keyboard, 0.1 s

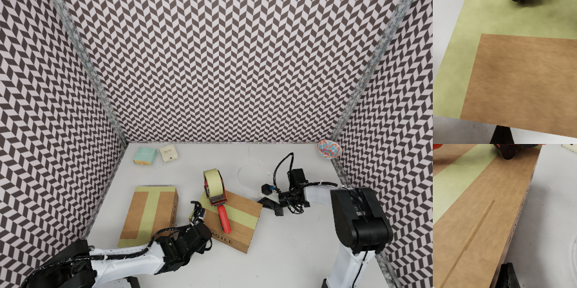R 161 793 422, -86 50 8, 8 -2 100, 0. L -79 802 321, 18 71 68, 95 6 -31, 0. Camera 856, -1 72 70, 100 1 0

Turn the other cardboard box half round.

R> d1 s10 e1 l1 L> a4 f1 w7 k1 e2 j1
